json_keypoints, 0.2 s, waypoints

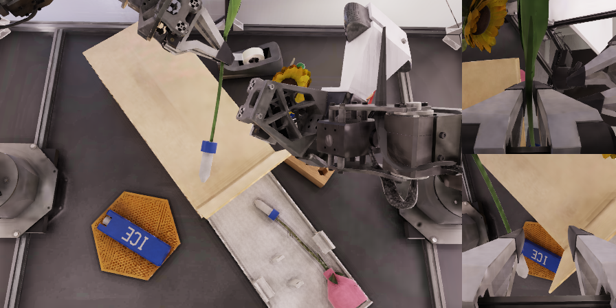R 19 -58 360, 42 42 -81, -18 -83 -52, 36. L 123 2 353, -33 -84 -44, -45 -27 85, 4. Camera -148 -5 773, 30 0 -95, 1 -100 1
{"right": {"points": [-31.2, -107.5, 456.8, 23.6, -34.4, 374.3, 13.6, -80.9, 345.3]}, "left": {"points": [163.2, 102.6, 405.3, 118.1, -0.9, 363.1, 128.7, 5.4, 342.9]}}

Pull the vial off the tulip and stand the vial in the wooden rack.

{"right": {"points": [15.2, -170.2, 468.1, 78.9, -103.6, 386.5, 52.6, -140.6, 354.6]}, "left": {"points": [164.1, 113.1, 452.0, 128.8, 6.0, 409.9, 143.5, 8.3, 396.5]}}
